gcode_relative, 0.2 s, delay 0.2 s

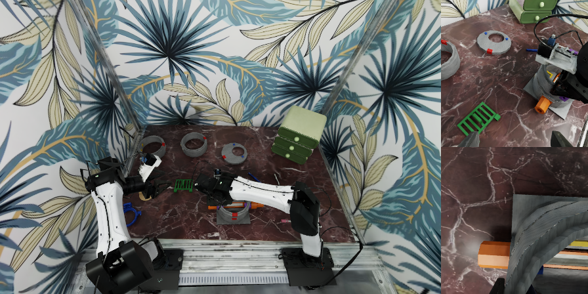R 219 60 100, 26 5 -96, 7 -100 -3, 13. L 239 266 254, 45 -74 -50, -78 -60 18, 59. Camera -99 68 890, 61 -2 -79, -1 -100 2

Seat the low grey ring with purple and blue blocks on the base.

T1 G91 G1 X0.4 Y-0.1 Z-0.2 A0.0 B0.0 C0.0 S0.0
T2 G91 G1 X0.0 Y0.0 Z0.0 A0.0 B0.0 C0.0 S60.0
